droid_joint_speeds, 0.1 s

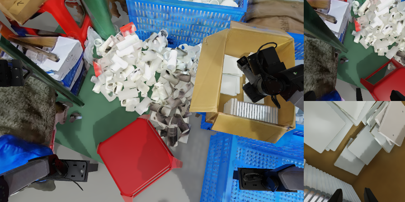R joints 23 89 74 -60 23 -14, 322 -328 144, 34 -26 -90, 50 -76 41, 28. L joints 13 76 99 -83 7 11, 277 447 311, 50 0 -87, 2 -100 1, 92. Camera 46 27 794, 31 3 -95, 4 -100 -2

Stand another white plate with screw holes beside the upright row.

[-0.18, -0.28, -0.65, 1.08, 0.04, -0.90, 0.68, 0.00, 0.00, 0.00, 0.00, 0.00, 0.00, 0.00]
